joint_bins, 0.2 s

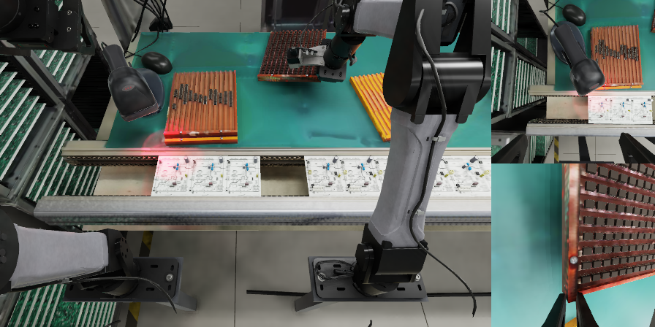R joints 1 125 98 -39 -2 -83, 514 -212 56, 39 4 -92, 91 -12 39, 12. L joints 13 75 99 -84 7 11, 269 276 320, 49 1 -87, 1 -100 0, 92. Camera -81 1 569, 52 0 -85, 0 -100 0

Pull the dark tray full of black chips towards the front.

128 122 120 130 127 125 0 128 128 128 128 128 128 255
